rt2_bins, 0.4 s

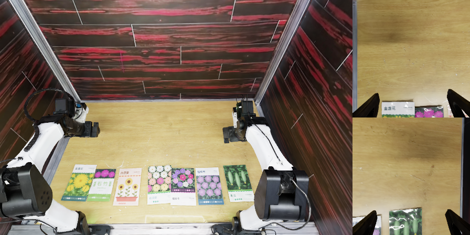R 359 -340 163, 41 -13 -90, 0 -99 15, 95. L 392 343 173, 48 -1 -88, 0 -100 1, 94. Camera -115 -64 883, 63 0 -77, -1 -100 -1

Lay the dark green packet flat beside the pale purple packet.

0 136 125 131 140 126 127 0 128 128 128 128 128 128 1
